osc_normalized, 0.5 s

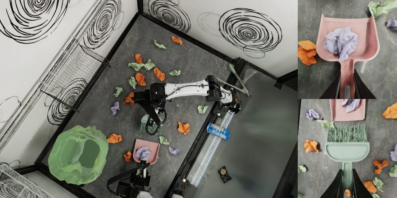R 334 -21 146, -12 23 -96, 95 30 -5, 22. L 230 280 30, 16 -52 -84, -95 -32 2, 25. Camera 282 127 1224, 10 -17 -98, -86 -51 0

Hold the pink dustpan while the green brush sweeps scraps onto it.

[0.002, -0.014, 0.003, 0.004, 0.015, -0.005, 1.00, 0.002, 0.002, 0.018, -0.013, -0.003, -0.003, 1.00]
